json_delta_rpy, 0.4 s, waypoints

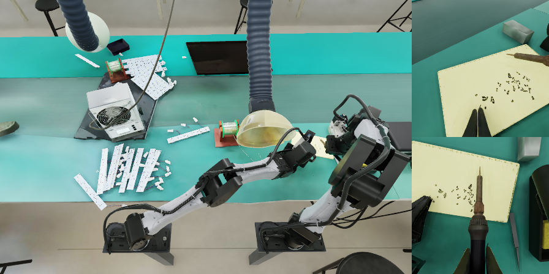R 301 -451 80, 27 -2 -96, -10 -100 -1, 15. L 356 -369 20, 70 -55 -45, -62 -78 -1, 0. Camera -146 25 842, 56 1 -83, 0 -100 -1

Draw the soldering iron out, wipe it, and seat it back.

{"right": {"position": {"x": 1.1, "y": -0.9, "z": 2.7}, "rotation": {"roll": -0.4, "pitch": -0.3, "yaw": 0.0}, "grip": 0.00}, "left": {"position": {"x": -0.6, "y": 1.8, "z": -11.2}, "rotation": {"roll": 0.3, "pitch": 1.1, "yaw": 0.0}}}
